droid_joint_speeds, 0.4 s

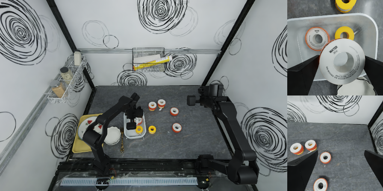R joints 1 70 75 -45 -1 -1, 351 -293 308, 77 4 -64, 5 -100 0, 85. L joints -28 101 80 -66 7 59, 284 126 120, -1 -14 -99, -100 -3 1, 68. Camera -123 58 896, 64 -1 -77, -1 -100 0

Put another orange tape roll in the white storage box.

[0.00, 0.00, 0.00, 0.00, 0.00, 0.00, 0.01, 0.10, -0.12, -0.15, 0.04, 0.02, -0.08, 0.34]
